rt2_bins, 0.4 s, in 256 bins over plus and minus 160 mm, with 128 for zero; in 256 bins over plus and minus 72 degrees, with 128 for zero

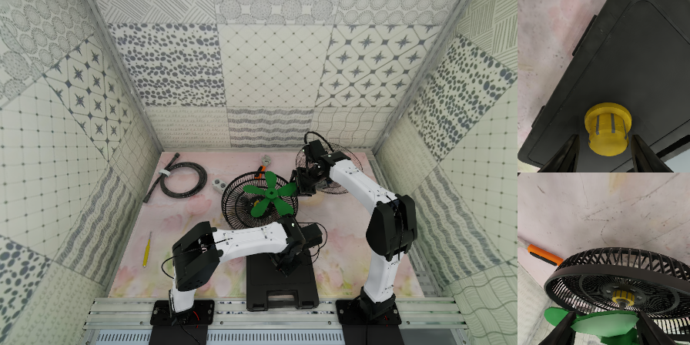R 400 -82 148, 18 44 -88, -97 -8 -24, 55. L 130 -22 81, 0 1 -100, -78 -62 -1, 49. Camera -109 61 875, 63 -1 -78, 0 -100 1

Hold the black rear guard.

0 123 82 128 126 128 128 135 132 133 147 128 128 126 101
